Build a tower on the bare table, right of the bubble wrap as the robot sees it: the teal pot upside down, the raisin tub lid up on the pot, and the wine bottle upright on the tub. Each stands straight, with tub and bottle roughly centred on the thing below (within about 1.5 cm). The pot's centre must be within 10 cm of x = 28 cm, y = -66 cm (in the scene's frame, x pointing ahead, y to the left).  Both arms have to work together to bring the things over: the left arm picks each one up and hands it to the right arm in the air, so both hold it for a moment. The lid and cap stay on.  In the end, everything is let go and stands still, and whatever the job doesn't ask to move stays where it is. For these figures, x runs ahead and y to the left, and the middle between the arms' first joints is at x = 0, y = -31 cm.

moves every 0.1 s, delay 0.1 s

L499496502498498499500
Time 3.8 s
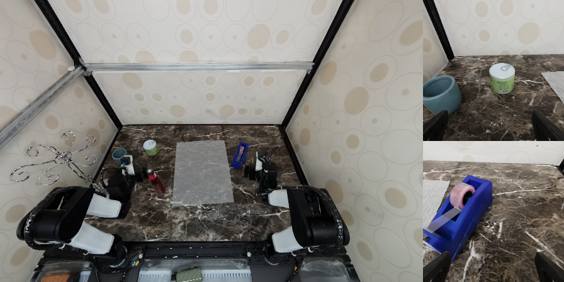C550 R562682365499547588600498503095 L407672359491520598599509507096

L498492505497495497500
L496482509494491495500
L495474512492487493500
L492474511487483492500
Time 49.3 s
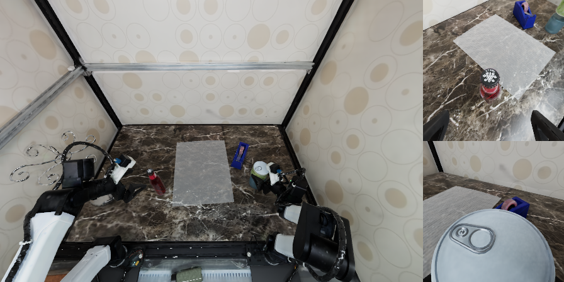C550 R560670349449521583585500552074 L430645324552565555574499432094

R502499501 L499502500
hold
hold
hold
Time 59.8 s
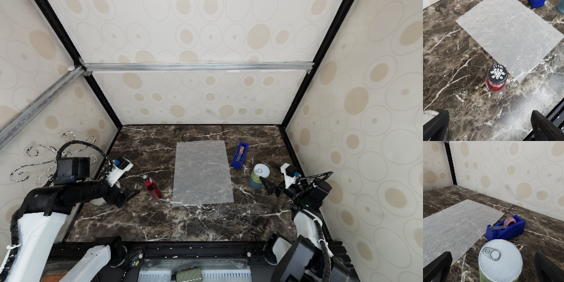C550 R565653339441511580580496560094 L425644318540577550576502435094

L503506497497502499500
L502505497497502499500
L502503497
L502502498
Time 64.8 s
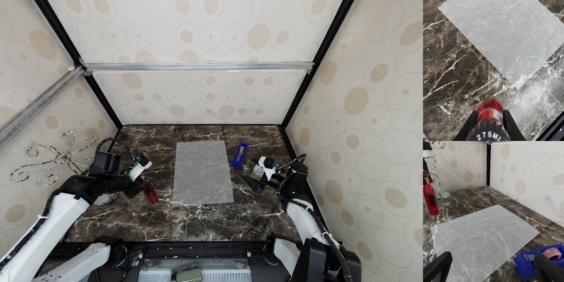C550 R538649341417513554554494584094 L435655325539582541576497435030

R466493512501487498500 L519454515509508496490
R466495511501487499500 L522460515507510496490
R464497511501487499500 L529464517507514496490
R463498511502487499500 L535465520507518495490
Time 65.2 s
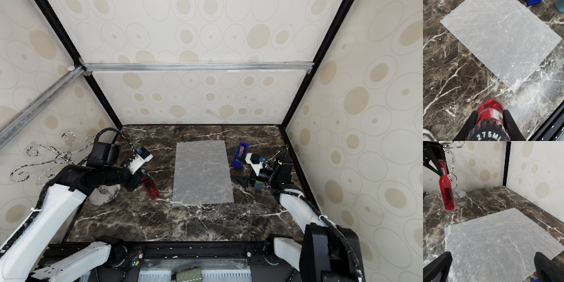C550 R526650342409515539539496592094 L438647328540582540573498431030

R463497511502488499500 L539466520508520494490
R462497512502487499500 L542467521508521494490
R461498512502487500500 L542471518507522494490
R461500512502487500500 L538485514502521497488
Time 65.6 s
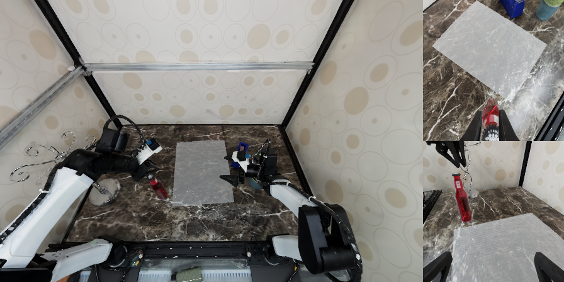C550 R512651343404517523523498597094 L449638334549579536560499420020

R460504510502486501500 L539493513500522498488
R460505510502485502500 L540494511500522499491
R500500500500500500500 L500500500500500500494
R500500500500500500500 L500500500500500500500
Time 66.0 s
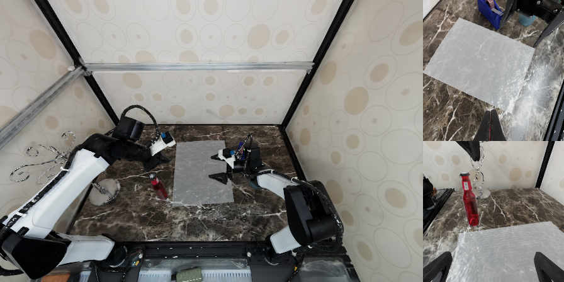C550 R498656345402518508508501600094 L461636339556579526543500410000

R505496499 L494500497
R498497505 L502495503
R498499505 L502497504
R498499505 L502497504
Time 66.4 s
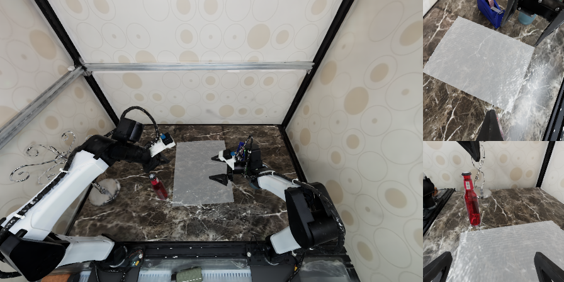C550 R500655343402518510510501599094 L459637338555579528546500411000

R499498505 L502497504500500500540
R499499506 L501499503500500500540
R499498505 L500501501500500500540
R499498504 L500501499499500500540
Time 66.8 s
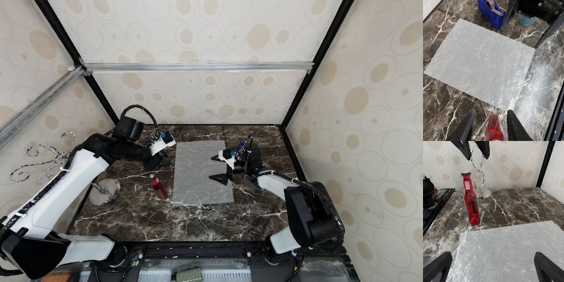C550 R500655344402518510510501599094 L459636339555579528546500411047

R500498502 L500501499499500500540
R500499501 L499501499500500500529
L492501495500499500513
L484500490501498500505
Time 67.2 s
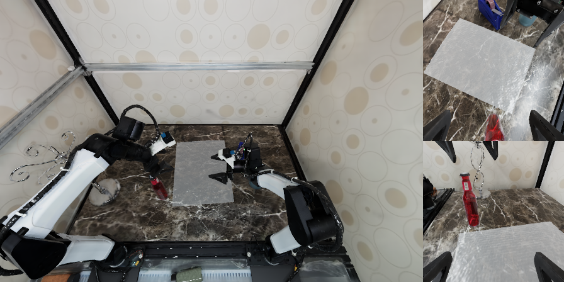C550 R500654345402518510510500599094 L459636339555579528546500411094

L473501481502496501500
L464500474503495501500
L465499473504496501500
L466505473504496500500
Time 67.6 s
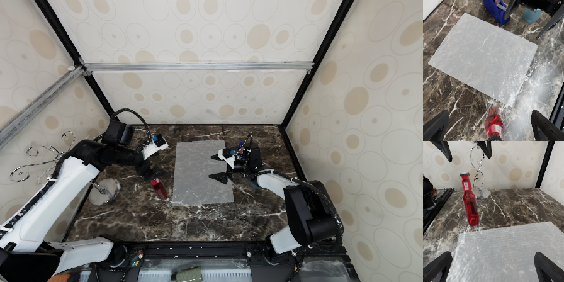C550 R500654345402518510510500599094 L451636335553578533551502414094

L468514473504496500500
L468520472504496499500
L476525475506498496500
L485530479507500493500
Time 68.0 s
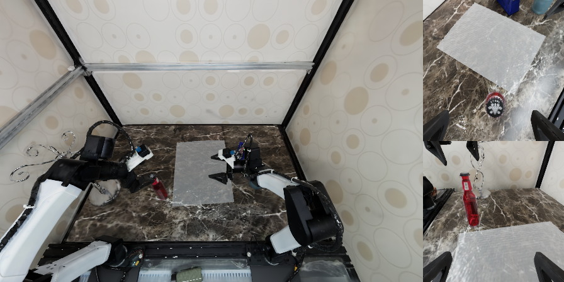C550 R500654345402518510510500599094 L439640327549577540558505419094

L492536482508501492500
L498522491508502493500
L502518497510504489500
L504515502512505487500
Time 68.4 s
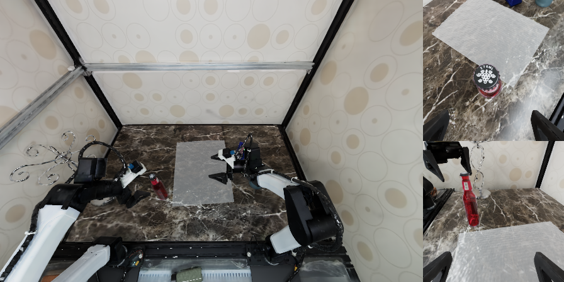C550 R500654345402518510510500599094 L435651320553572544561504421094

L503522500511505485500
L506513499510505488500
L506505502513506487500
L506502504514507486500
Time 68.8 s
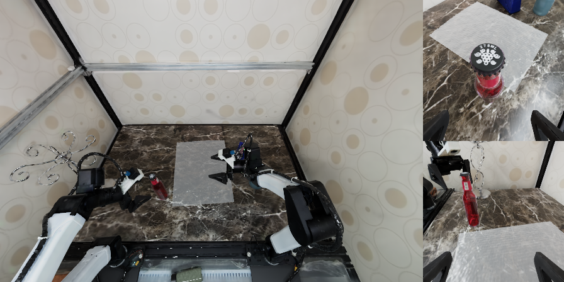C550 R500654345402518510510500599094 L434659319560565547561501421094

L504505503513506485500
L505502501510506489500
L506498502512507486500
L504497504514508483500
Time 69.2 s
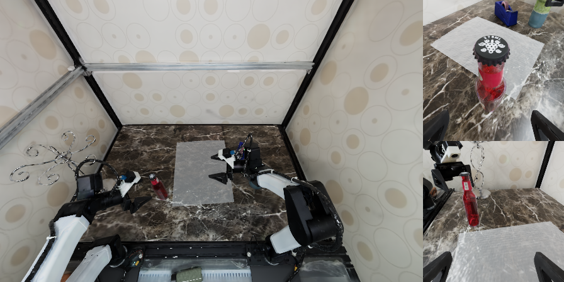C550 R500654345402518510510500599094 L434662321568553551560500420094

L503499502512507484500
L504495502513509483500
L505490503515510481500
L503488502515510482500
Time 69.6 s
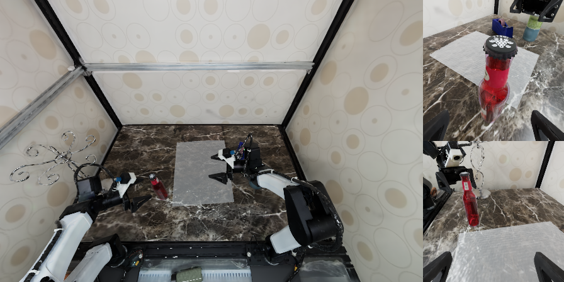C550 R500654345402518510510500599094 L433663323577536552557496418094

L503488500514509484500
L504488498513507489500
L505490496510506493500
L504493495506504495500
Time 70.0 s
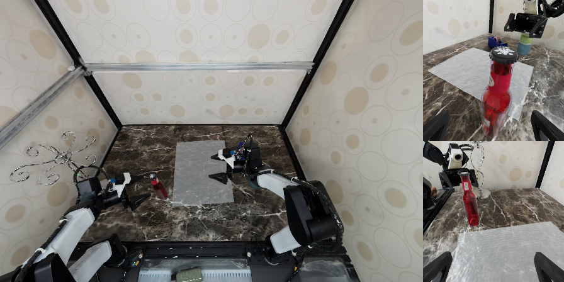C550 R500654345402518510510500599094 L433661324583523551553497415094

L503495496503503496500
L502498495502502497500
L502499495501502497500
L502500496
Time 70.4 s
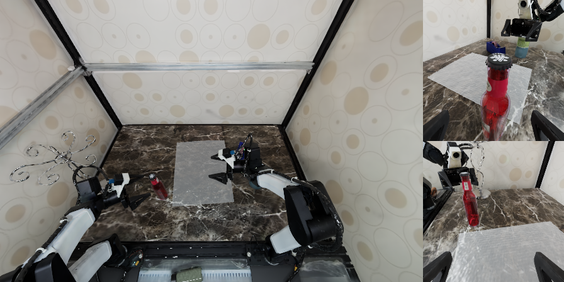C550 R500654345402518510510500599094 L433660324584519550551499414094

L502501497
L501501498
hold
hold
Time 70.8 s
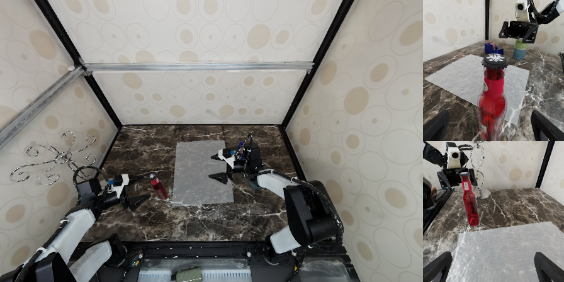C550 R500654345402518510510500599094 L434660323585517549550498414094

hold
L505506502500499501493
L510511505500499501493
L514515509500499501489
L514513516501498502493
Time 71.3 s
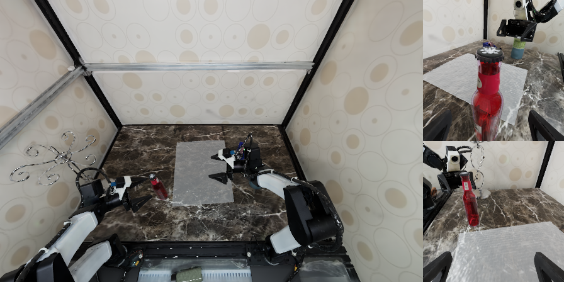C550 R500654345402518510510500599094 L437664321587517547548496412085

L506506518502496503500
L504504519504494503500
L504502518505494503500
L506506515503495503500
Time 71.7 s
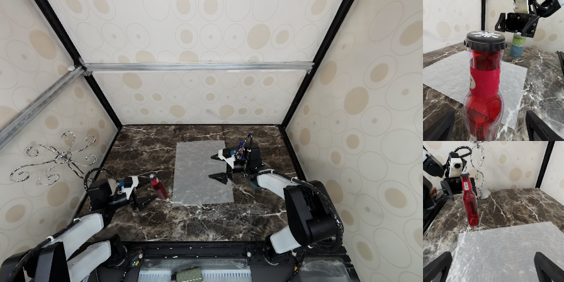C550 R500654345402518510510500599094 L441668324587518546548495412082

L504502514503495502500
L502499514504495502500
L502500513504495502500
L503502512503496502500
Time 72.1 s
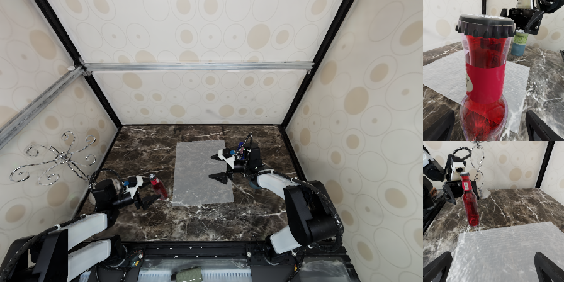C550 R500654345402518510510500599094 L443670326586519547548496413082

L503503511503496502500
L503503511503496502500
L503502511503496502500
L501499510503496502500
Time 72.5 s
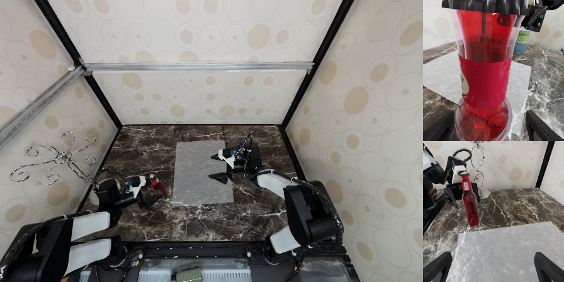C550 R500654345402518510510500599094 L445672327586519547548496412082

L499497509503496501500
L498497508503496501500
L498498507502496501500
L498499506501496501500
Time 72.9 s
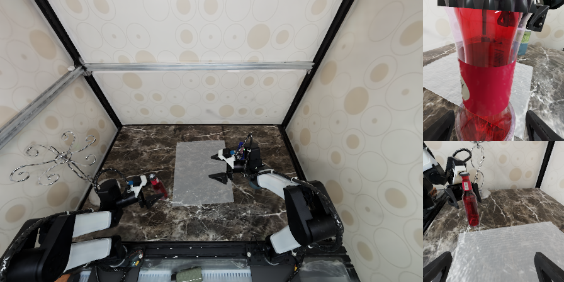C550 R500654345402518510510500599094 L445672327586519547549497413082

L498499506501496501500
L499499505501497501500
L500499503
hold
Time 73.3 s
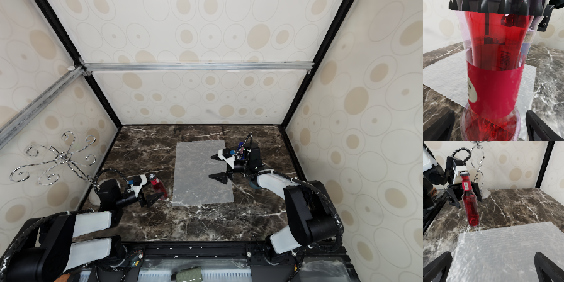C550 R500654345402518510510500599094 L445672329584519550551499414082

hold
hold
hold
hold
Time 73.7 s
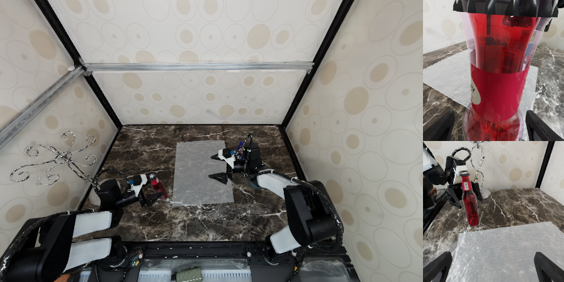C550 R500654345402518510510500599094 L444672329584519551552499415082

L500499499500501500460
L500499499500501500460
L500499500500501500460
L500500500500500500460
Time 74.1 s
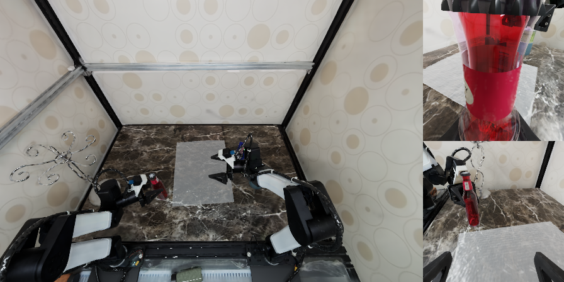C550 R500654345402518510510500599094 L445672329584519550552499414049

L500500500500500500460
L500500500500500500460
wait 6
L500496500
L501492500
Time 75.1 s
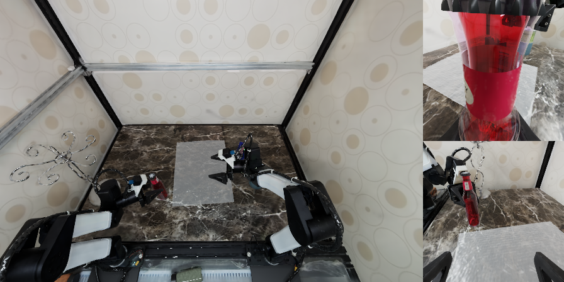C550 R500654345402518510510500599094 L445672329584519550552498414049

L501489501
L501485502
L501482504503501500490
L501478505504502500490
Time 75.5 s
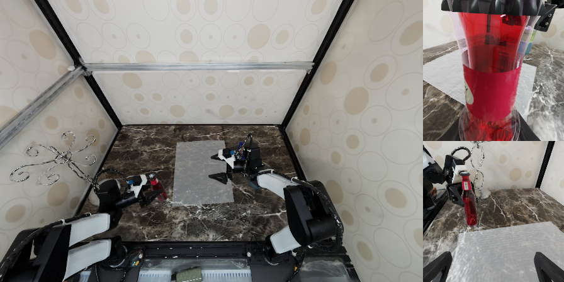C550 R500654345402518510510500599094 L444672327583522551553494415049

L501475507506502500490
L501471507508502500490
L501472508510502500490
L501473509511502500490
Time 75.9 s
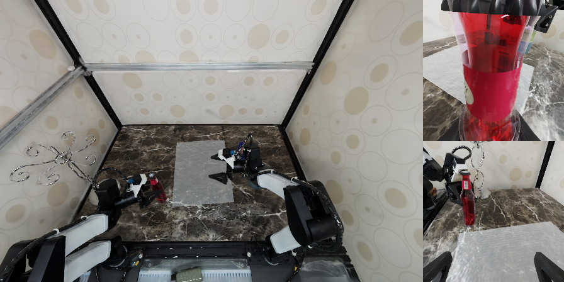C550 R500654345402518510510500599094 L444671327583524550553490416049

L501475510511502500490
L501475510512502500490
L502473510513502500490
L502473510513503500490
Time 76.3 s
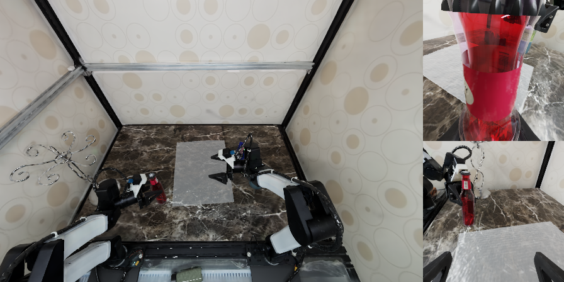C550 R500654345402518510510500599094 L444671327583525550554489416049

L502474509513503500490
L501480506511502500490
L502487502507502499490
L502493499504502499490
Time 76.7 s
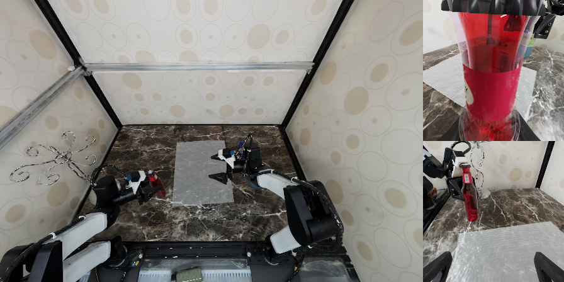C550 R500654345402518510510500599094 L444666329583521551553497415049

L501497499
hold
hold
hold
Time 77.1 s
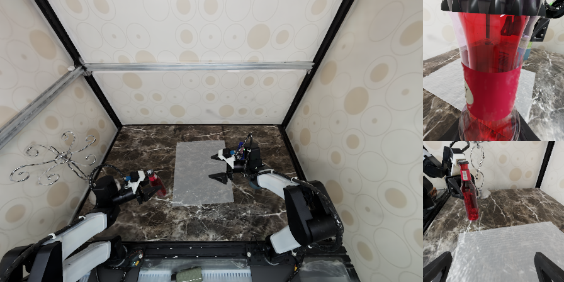C550 R500654345402518510510500599094 L445664329584519550551499414049

L499502500
L499502500
L499502500
L500502500
L500502500
L500502500
L499502500
R499498500 L504499502499501500490
R497496500500499501500 L508495504499503500490
R495492501500497503500 L517489508499507501490
R494488501500496504500 L522483512499509501490
R491484502500495504500 L527478515500510501490
